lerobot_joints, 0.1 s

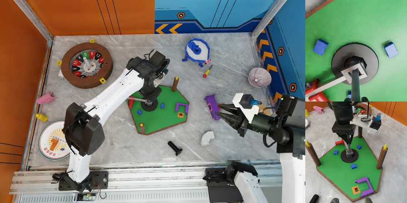R joints -16 51 55 -61 -60 -53, 212 -213 274, 50 76 -42, 84 -55 1, 24. L joints -40 123 111 -72 2 3, 341 24 112, 7 -9 -99, -67 -74 2, 10. Camera 33 21 837, 36 -1 -93, -3 -100 0
{"right_j1.pos": -15.8, "right_j2.pos": 50.7, "right_j3.pos": 54.6, "right_j4.pos": -60.9, "right_j5.pos": -60.2, "right_j6.pos": -52.8, "right_grip.pos": 26, "left_j1.pos": -39.5, "left_j2.pos": 123.0, "left_j3.pos": 110.9, "left_j4.pos": -71.7, "left_j5.pos": 1.6, "left_j6.pos": 2.8, "left_grip.pos": 11}

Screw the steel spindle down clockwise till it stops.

{"right_j1.pos": -15.8, "right_j2.pos": 50.7, "right_j3.pos": 54.6, "right_j4.pos": -60.9, "right_j5.pos": -60.2, "right_j6.pos": -52.8, "right_grip.pos": 27, "left_j1.pos": -37.2, "left_j2.pos": 123.9, "left_j3.pos": 112.1, "left_j4.pos": -72.2, "left_j5.pos": 5.6, "left_j6.pos": 43.8, "left_grip.pos": 6}
